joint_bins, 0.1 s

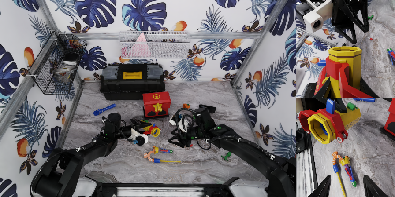R joints 29 74 46 -22 -37 -15, 233 -58 163, 15 77 -62, 88 -39 -28, 55. L joints -22 78 28 31 51 71, 266 57 180, 27 -94 -21, -59 1 -81, 41. Camera -122 54 900, 63 1 -78, 1 -100 0

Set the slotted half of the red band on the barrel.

126 131 137 110 124 140 152 126 128 127 131 129 130 0
